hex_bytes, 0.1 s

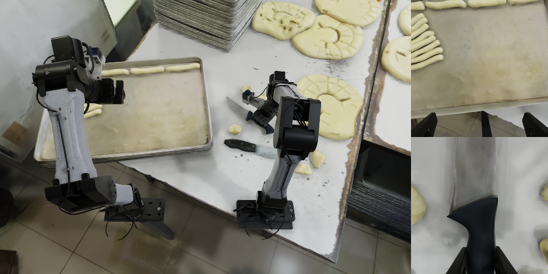R 210 894 535, -17 98 14, 67 1 74, 31. L -303 609 452, 1 88 47, 100 -1 -1, 94. Camera 925, -1 89 46, 100 1 0

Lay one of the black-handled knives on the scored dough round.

8058616E27C78028B6CA2800800800800800800002
